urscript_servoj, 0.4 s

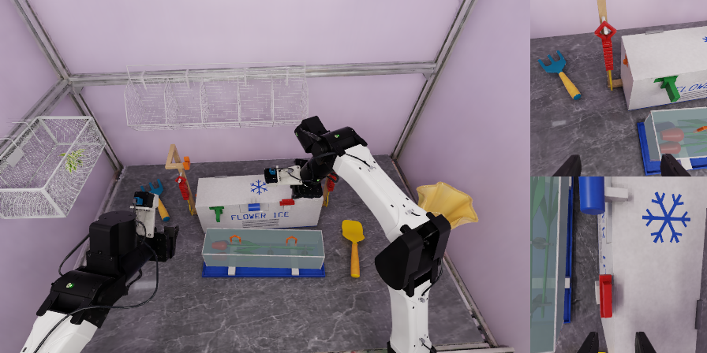R joints 24 119 126 -78 -11 -68, 410 -93 215, 22 31 -92, 97 1 24, 29. L joints -13 51 51 -35 -4 -3, 290 242 245, 81 -13 -58, -16 -99 0, 60. Camera -62 11 809, 67 -3 -74, -5 -100 -1
servoj([0.4138, 2.0698, 2.1999, -1.3647, -0.1948, -1.1802]) # right
rq_move(174) # right
servoj([-0.2288, 0.8817, 0.8923, -0.6168, -0.0615, -0.0524]) # left
rq_move(90) # left

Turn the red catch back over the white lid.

servoj([0.4127, 2.0804, 2.1835, -1.3684, -0.2259, -1.1860]) # right
rq_move(171) # right
